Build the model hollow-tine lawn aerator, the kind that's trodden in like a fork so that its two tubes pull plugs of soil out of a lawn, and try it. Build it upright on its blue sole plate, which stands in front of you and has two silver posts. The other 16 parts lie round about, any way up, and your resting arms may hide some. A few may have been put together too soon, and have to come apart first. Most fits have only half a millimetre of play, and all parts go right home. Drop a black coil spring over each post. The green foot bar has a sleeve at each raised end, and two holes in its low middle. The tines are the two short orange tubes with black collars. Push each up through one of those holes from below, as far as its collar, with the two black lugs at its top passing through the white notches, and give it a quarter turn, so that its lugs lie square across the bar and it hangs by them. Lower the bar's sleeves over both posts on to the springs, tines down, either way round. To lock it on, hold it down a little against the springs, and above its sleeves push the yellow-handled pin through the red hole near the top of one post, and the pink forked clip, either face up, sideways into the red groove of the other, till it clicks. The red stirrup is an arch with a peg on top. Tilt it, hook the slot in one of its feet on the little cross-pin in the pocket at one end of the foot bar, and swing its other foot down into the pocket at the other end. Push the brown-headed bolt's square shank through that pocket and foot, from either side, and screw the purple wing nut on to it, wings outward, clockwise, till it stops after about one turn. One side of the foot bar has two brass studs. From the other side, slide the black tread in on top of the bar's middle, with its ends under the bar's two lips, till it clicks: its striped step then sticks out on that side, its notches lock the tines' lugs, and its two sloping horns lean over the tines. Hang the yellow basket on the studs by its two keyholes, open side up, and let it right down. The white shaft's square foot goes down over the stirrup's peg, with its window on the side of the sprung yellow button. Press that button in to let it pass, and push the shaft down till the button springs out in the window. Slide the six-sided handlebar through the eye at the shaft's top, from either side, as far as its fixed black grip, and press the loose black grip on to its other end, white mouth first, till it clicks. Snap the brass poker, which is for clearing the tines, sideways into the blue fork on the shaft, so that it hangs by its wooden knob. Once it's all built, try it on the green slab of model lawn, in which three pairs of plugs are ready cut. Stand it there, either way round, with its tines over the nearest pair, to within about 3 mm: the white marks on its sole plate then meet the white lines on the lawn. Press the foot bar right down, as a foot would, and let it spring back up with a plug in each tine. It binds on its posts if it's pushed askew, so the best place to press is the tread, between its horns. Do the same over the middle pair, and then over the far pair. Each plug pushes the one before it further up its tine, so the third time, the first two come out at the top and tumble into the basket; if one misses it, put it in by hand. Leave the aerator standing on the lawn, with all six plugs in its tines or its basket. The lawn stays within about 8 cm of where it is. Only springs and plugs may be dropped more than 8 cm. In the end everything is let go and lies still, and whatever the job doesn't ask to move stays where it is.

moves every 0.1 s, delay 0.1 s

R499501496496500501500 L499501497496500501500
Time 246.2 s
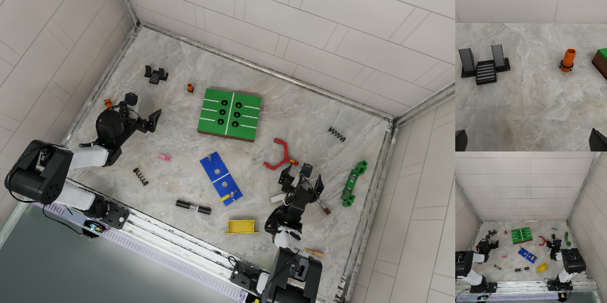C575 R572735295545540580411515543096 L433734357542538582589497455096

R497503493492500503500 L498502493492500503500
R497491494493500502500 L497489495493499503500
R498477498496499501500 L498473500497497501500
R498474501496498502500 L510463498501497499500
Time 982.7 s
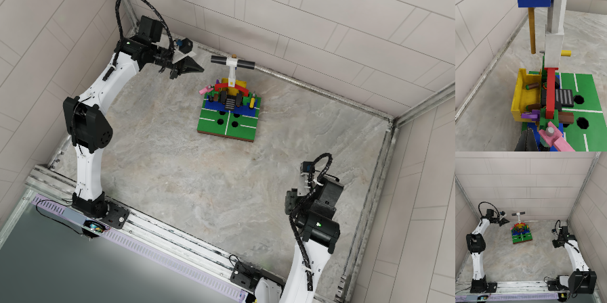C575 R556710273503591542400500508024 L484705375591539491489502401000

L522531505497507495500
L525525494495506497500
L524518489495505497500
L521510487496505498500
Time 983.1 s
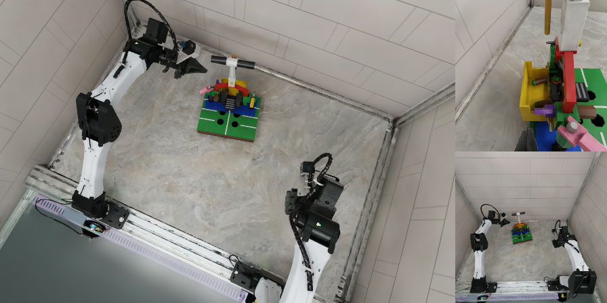C575 R556710273503591542400500508024 L487713378592537487485502401000

L516508489496504498500
L509508493496503498500
L507508495495502499500
L506509494495502499500
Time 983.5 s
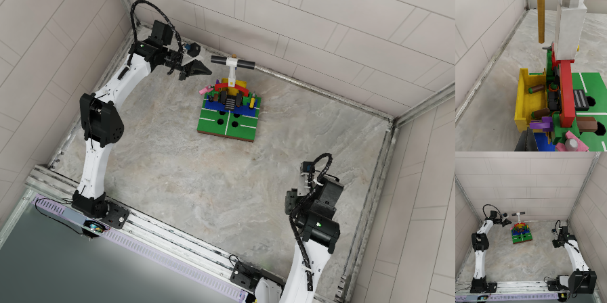C575 R556710273503591542400500508024 L490713377592536485483503401000

L506508494495503499500
L505509495496502499500
L505509495496502500500
L504506496
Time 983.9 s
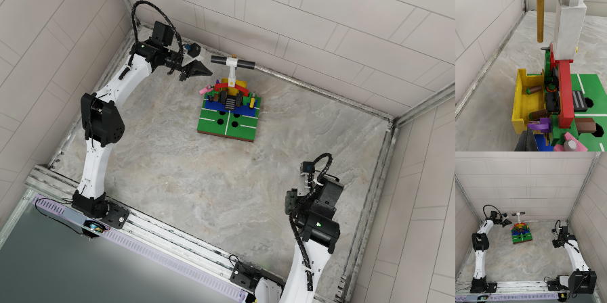C575 R556710273503591542400500508024 L491714376592534483482500402000

L502503498
hold
L499498501
L499497501
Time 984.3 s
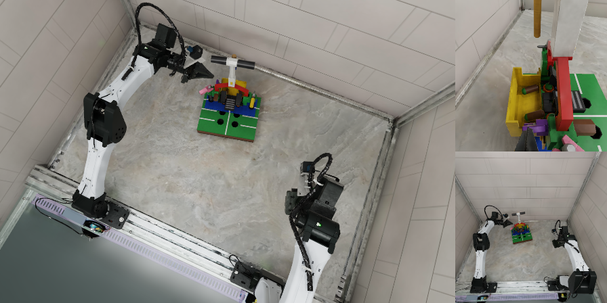C575 R556710273503591542400500508024 L492716375592534482481499402000

L499497501
L499499501
hold
hold
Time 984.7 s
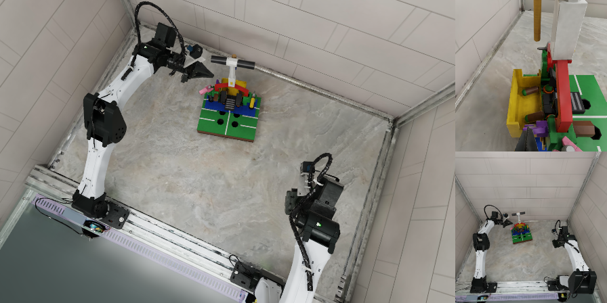C575 R556710273503591542400500508024 L492715375592534482481499402000

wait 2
L503502501501500499500
L507503502502499499500
L510505502
L512508500
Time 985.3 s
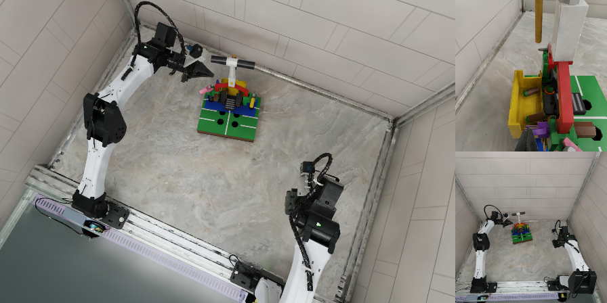C575 R556710273503591542400500508024 L492715376593534482481500402000

L513511497
L513514495
L508515498500499502500
L503513501
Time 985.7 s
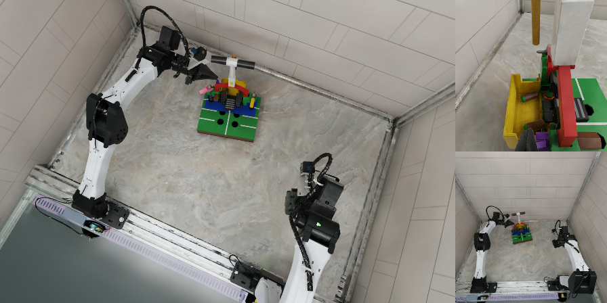C575 R556710273503591542400500508024 L495717374593533481480499402000

L499509504
L497511506501497502500
L496513505500497502500
L496515504500498503500
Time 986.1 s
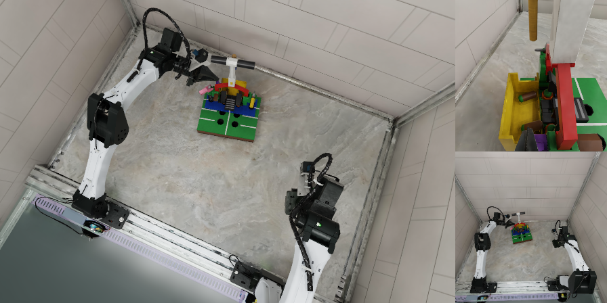C575 R556710273503591542400500508024 L496718373592533480480498402000

L496514504500498503500
L495514504500498503500
L494516505500497504500
L493517505499497504500
L493517505499497504500
L493517505499497504500
L494512503499498503500
L494507502499499502500
L492503502
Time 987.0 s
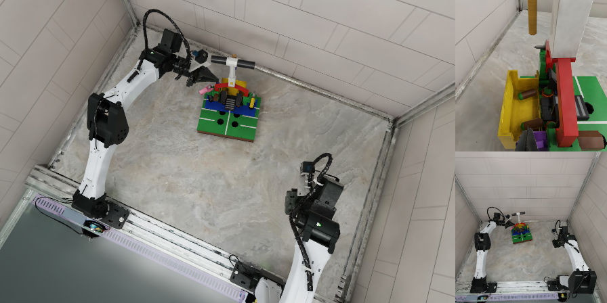C575 R556710273503591542400500508024 L496719373592533480480498402000

L490500502
L489496503
L488492504
L489488506502499500500
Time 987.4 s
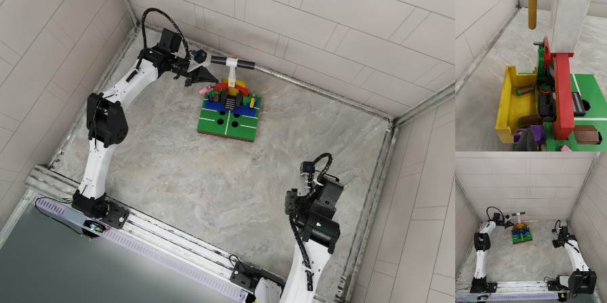C575 R556710273503591542400500508024 L494719373592534480480496402000

L490486508503499499500
L492490506503499499500
L494493504
L495497502
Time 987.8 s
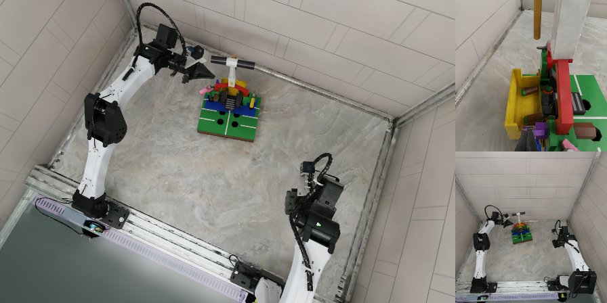C575 R556710273503591542400500508024 L492716375592534481481498402000

L496498502
L496498502
L496497502
L497498501
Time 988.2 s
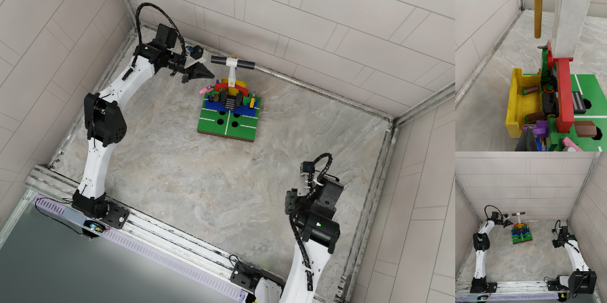C575 R556710273503591542400500508024 L492716375592534482481499402000

L498498500
L500498499
L500498498
L500497499
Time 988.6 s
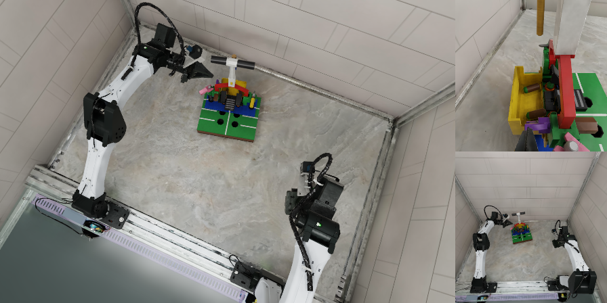C575 R556710273503591542400500508024 L491716376592534482481499402000

L501497499
L501496499
L501496499
L508496499
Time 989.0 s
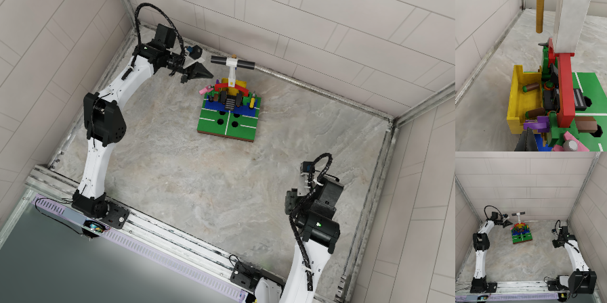C575 R556710273503591542400500508024 L491717376592534482481498402000

L515495499502499499500
L521497497
L524500496502500499500
L521502495
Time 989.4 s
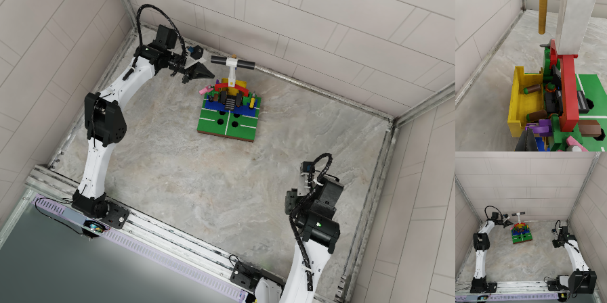C575 R556710273503591542400500508024 L493717375593533482481498402000

L517503498
L508509502502498501500
L502514505500497503500
L498518506499496504500
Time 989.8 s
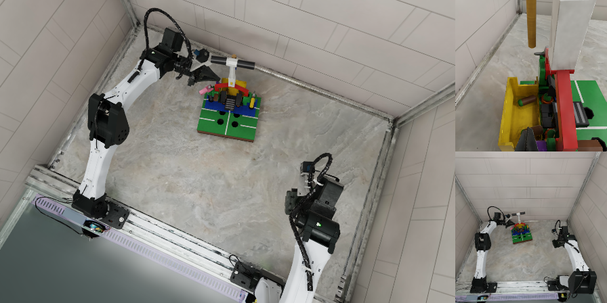C575 R556710273503591542400500508024 L497718373593532480479499402000

L497518508499496505500
L495522508498495506500
L492525509498495507500
L490529510496494507500
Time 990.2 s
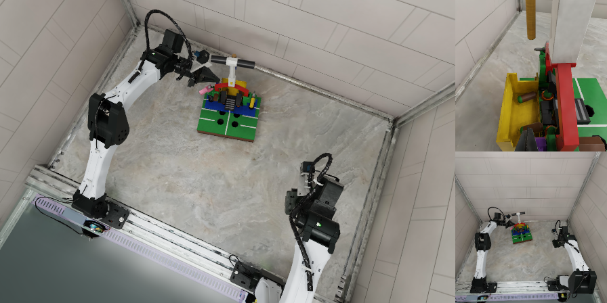C575 R556710273503591542400500508024 L497719373592533480480498402000

L488532510496494508500
L489532510496494508500
L489531510496494508500
L493523507497496506500
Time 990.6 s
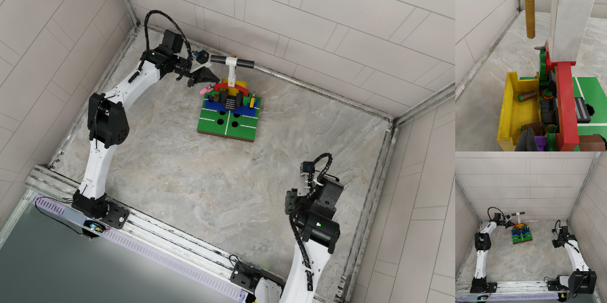C575 R556710273503591542400500508024 L497719373592533480480498402000

L498515503498498503500
L498510501499498503500
L498504500499499502500
L494500500
L491495501499499503500
L487492502499499503500
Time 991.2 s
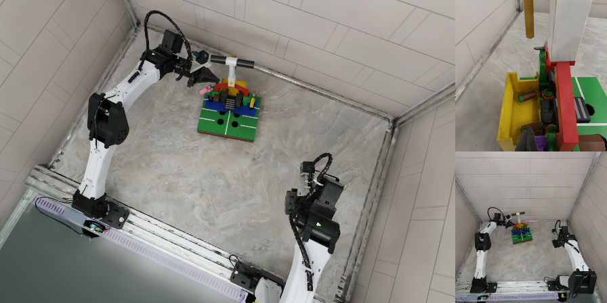C575 R556710273503591542400500508024 L496719373592533480479499402000

L485488504
L487485507501498501500
L489483509502498500500
L494485506
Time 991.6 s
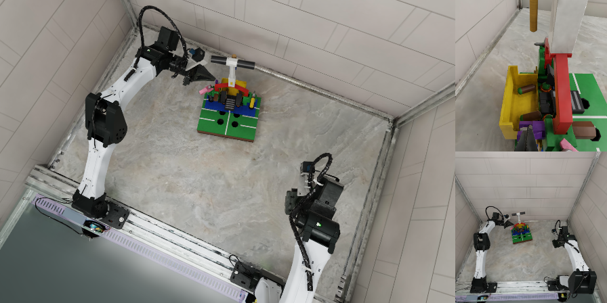C575 R556710273503591542400500508024 L492718374592534481481497402000

L497486504
L499491502
L500492501
L500492502
